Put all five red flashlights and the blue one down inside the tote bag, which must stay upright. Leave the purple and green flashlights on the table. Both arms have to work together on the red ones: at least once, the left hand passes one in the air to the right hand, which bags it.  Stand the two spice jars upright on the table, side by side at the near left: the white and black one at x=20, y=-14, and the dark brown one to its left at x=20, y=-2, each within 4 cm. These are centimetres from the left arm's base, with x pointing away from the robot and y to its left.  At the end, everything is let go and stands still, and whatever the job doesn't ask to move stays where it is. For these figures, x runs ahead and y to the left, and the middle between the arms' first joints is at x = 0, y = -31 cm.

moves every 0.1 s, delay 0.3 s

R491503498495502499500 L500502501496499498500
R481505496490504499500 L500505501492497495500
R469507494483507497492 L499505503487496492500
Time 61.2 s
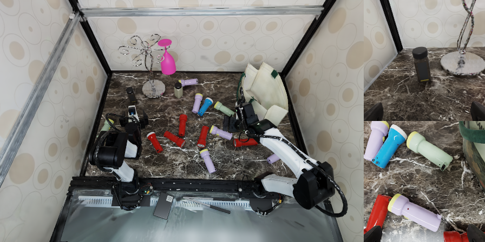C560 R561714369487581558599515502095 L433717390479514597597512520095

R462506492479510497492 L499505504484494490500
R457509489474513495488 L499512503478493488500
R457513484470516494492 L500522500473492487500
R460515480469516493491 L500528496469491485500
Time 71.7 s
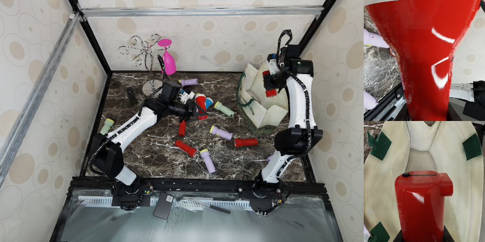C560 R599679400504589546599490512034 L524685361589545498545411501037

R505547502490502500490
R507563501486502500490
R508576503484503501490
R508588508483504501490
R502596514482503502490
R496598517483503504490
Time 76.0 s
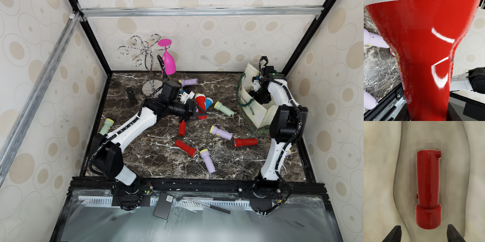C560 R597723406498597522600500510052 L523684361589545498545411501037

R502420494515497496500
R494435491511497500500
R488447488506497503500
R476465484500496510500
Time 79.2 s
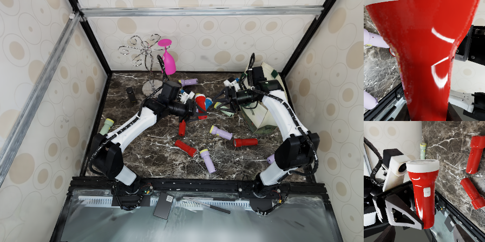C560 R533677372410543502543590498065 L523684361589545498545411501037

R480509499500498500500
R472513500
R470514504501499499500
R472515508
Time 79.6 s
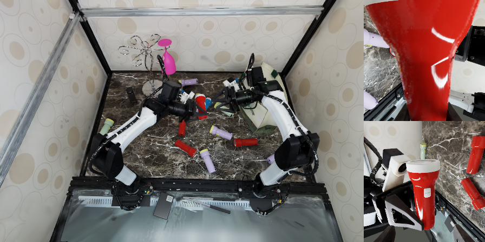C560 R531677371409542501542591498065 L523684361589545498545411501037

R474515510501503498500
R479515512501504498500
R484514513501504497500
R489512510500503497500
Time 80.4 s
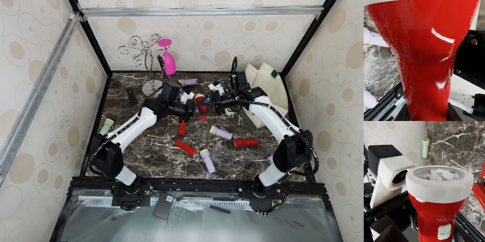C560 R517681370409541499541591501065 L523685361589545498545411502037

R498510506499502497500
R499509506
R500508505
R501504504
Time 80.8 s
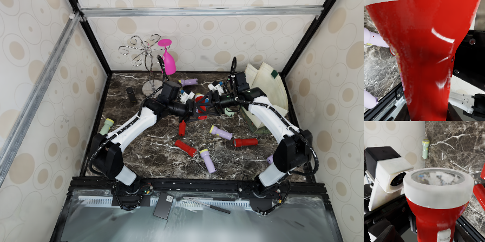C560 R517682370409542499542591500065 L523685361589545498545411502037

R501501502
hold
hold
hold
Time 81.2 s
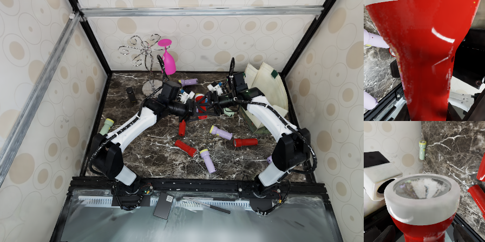C560 R516684371410543499543590499065 L523684361589545498545411501037

hold
R501500500500500500481
R500500500500500500481
R500500500500500500469
R500500500500500500479
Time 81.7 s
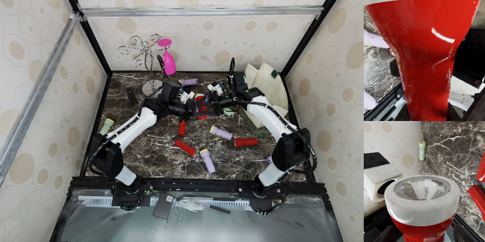C560 R516684372410544500544590499061 L523684361589545498545411501037

R500500500500500501463
R499499500500499501467
R499499500500499501468 L499501499500500500522
R500499500500499501468 L499500499500501500522
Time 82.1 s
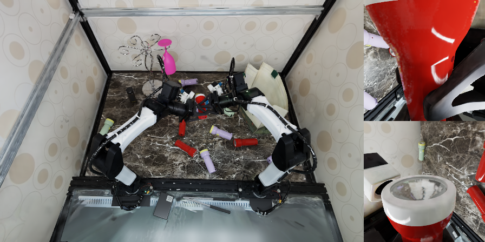C560 R516685372410544500544590499034 L523684361590545499545410501037

L498500499500501500519
R500498500 L497500499
R499497499 L487495498
R499497499 L476491497
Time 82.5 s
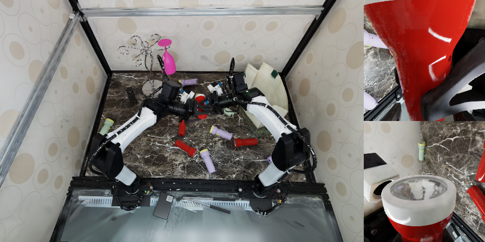C560 R516685372410544500544590499034 L523684361590544499545410501057

R511492500 L462486497499500501500
R523487501501500500490 L453484496
R541481503504501495490 L451495498500500505500
R553475505508501491490 L451507501500499509500
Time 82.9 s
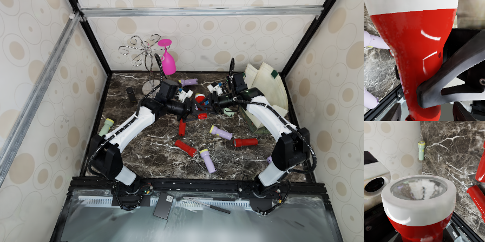C560 R516685372410544499544590498034 L520682362590544500544410500057

R566474506514501482490 L450525507501496515500
R576481505517502473490 L447535513502493519500
R585489505518503465490 L439544522505489524500
R590495504517504460490 L433549528507487528500
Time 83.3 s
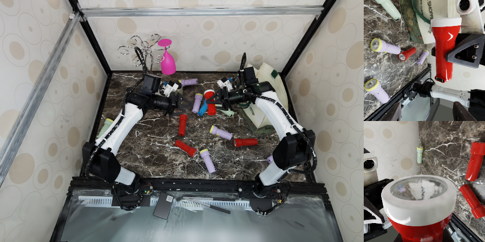C560 R529679375412547505547588501034 L505677367588547508548412497057

R591501508516504457490 L428553532508485531500
R591506511515504455490 L426557534508484533500
R586513519513504454490 L424561535507483534500
R581517526511504454490 L423560538509482535500
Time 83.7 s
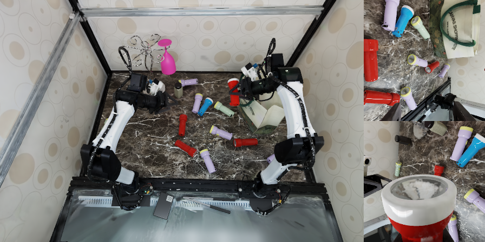C560 R555670381430567525571569514034 L487685377575561525564423496057

R571520530509504457490 L422557542511481536506
R563520533508505460490 L421553544512480536506
R552516532508505465490 L423547545513479536510
R545512532508505470490 L424542544513479535507
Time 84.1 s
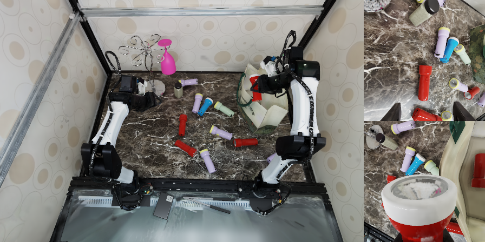C560 R580672388463585538593533517034 L465698388547576545584446501058

R535510525506505477490 L432535539513481532508
R528509519504504482490 L438529535512482529505
R519505512502503487490 L448523528510484525506
R514501507502503491490 L455520523508486521500
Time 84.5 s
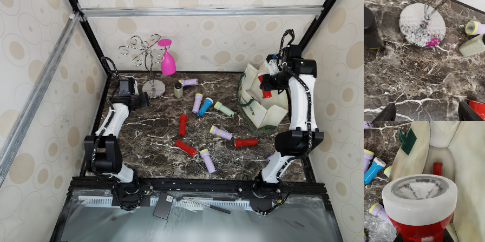C560 R593677396490589544599503515034 L445710402513577562596474512070

R511500504501502493490 L465517514505489516500
R509498502501502495490 L471517508503491512500
R508499502501502496490 L480516501500494508500
R507499502501502496490 L485517498498496506500
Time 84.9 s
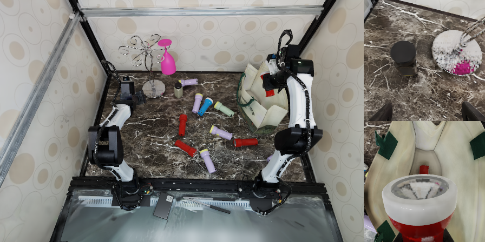C560 R598680400499589545599494514034 L433714412488569572597493523076

R506499502501502496490 L489519495496497504500
R504499501 L490520494495497503500
R503499500 L491522492494497502500
L491523492494497502500
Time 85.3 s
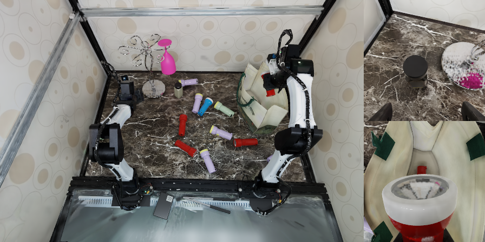C560 R599679400502589545599492513034 L429713415481563575597498526076

L493520493494498502500
L496512495497498501500
L498503498
hold
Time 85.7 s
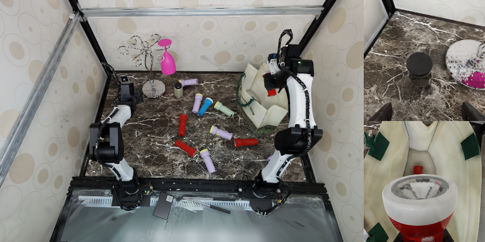C560 R600679400504589545599489512034 L428716414479565573596500528076

hold
L500498501
L501498501
hold
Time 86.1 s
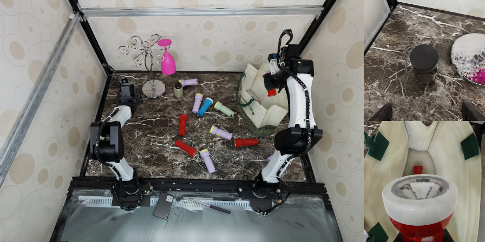C560 R600679400504589545599489512034 L427719413477566572596502529076

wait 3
R500512501497500501490 L497506508
R501524502494500501490 L493513516
R502542503489501500490 L490521523
R502555504485501500490 L488523529
R503569507481501500490 L491516531
R505577507479502500490 L493510532503502500500
R506578508481502499490 L495508531503503500500
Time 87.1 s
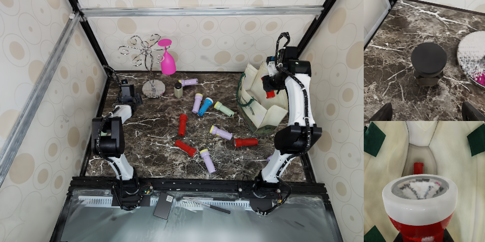C560 R600686400504592540599490512034 L424725416476567570595502531076

R506576508483502497490 L496510530503503500500
R506564509487502496490 L497510524502503499500
R507555510491502495490 L498509519502503499500
R507544508494502495490 L500503513502503500500
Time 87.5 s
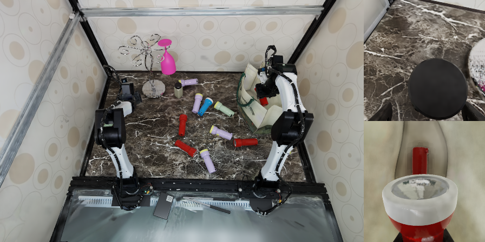C560 R600710403503598520599494514034 L421731424474567570595503532076

R505538506495502496490 L502498511502503500500
R504530503496502497490 L503497509502503500500
R502526501497501498490 L503497508501503499500
R501519498497501499490 L503499507501503499500
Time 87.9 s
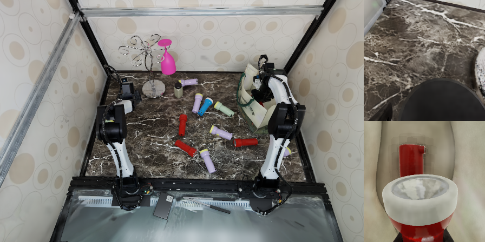C560 R603726407507599512599492513034 L420735428474567570595502532076

R500514496497501500490 L503499506500503499500
R500511494496501500520 L502501504
R500512493495501500520 L502501502
R500511491495501500518
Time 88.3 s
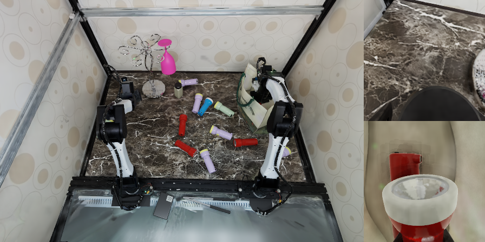C560 R604732409508599513599490513034 L420733429475566571595502532076

R500511491495501500500 L500502499
R500511490494501500500 L499502499
R500511490494501500500 L499502498
R500510491495501500500 L500502498
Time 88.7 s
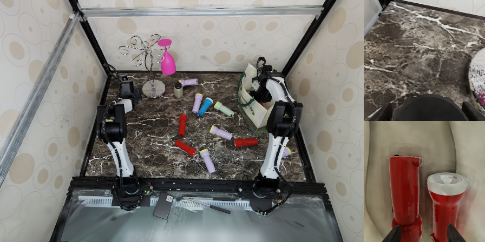C560 R604732410508599514599490513052 L421733431477565572595501530076

R500508491495501500500
R500504493497501500500
R500501496
hold
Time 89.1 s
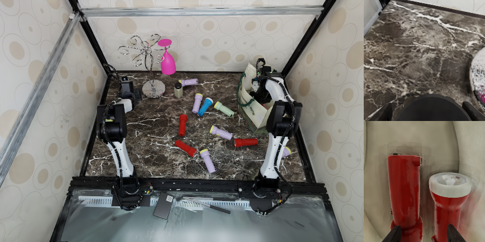C560 R604734409508599512599490512052 L420734430477566572595501530076

hold
hold
R499488496 L500500500500500500482
R498476493502499501500 L501500500500500500482
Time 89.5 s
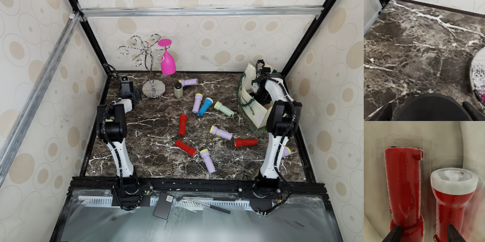C560 R604735408508599510599491512052 L420734430477566571595501530076

R497458489504499503500 L500500500500500500470
R495440486507499504500 L500500500500500500479
R494419487512499504500 L501501500500500500460
R493408487516498505500 L500501500500500500460
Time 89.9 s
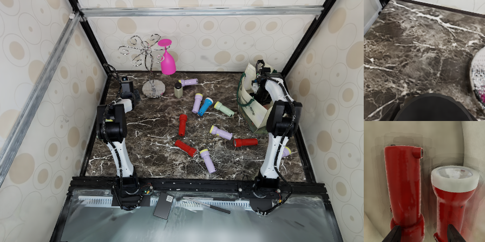C560 R603734407508599508599491512052 L420734430477566571595501530054

R493403491520497504500 L501488498500500500461
R493402493523497504500 L502476495500500500461
R491411493522497503500 L504462486
R489421492521497502500 L506448479502500501490
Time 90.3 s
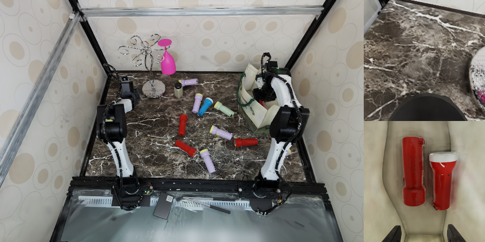C560 R602715402506598516599492511052 L421734430477566571596501529040

R480437487516497502500 L507444469506500501490
R472448483513498502500 L509449460509500501490
R458460475509499502500 L513466444509500501490
R451467469506502503500 L516476435510500502490
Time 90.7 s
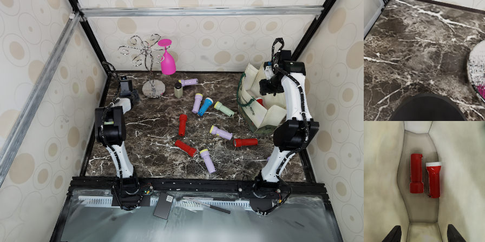C560 R601691400506594534599490510052 L421728425477569569596502529040

R443478463503504503500 L518478428512499502490
R439489461500507503500 L518473428515497503490
R434504465497509503500 L519471429514495502490
R432513471497510503500 L520475428512493501490
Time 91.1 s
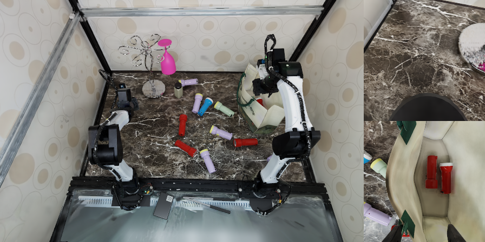C560 R586681392503592539599491514052 L425723404479568571596501528040

R433522479497512504506 L521486428505491500490
R433529486497513504506 L520500425498488499490
R433537494496513504506 L516510430493486499490
R430541500497513504500 L509516433491484500490
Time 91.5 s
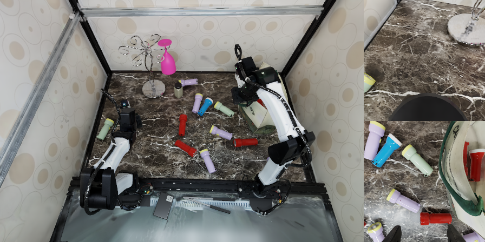C560 R561684381502594534599493513053 L433716379479559578596500527040

R429542502498512505505 L498523444492483502490
R427540504499512506500 L491523455494483503490
R427533506500511508506 L484525473499484503490
R428529507501510509500 L483528485501486503490
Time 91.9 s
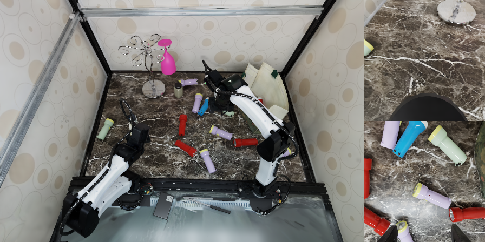C560 R539699376504597524600494507061 L445717359480563575596498527040

R435525505500509509500 L485525493503490502490
R441523502499508508500 L490517499505493501490
R451518501499507507500 L495508504508495500490
R460514500498506506500 L496505506508495500490
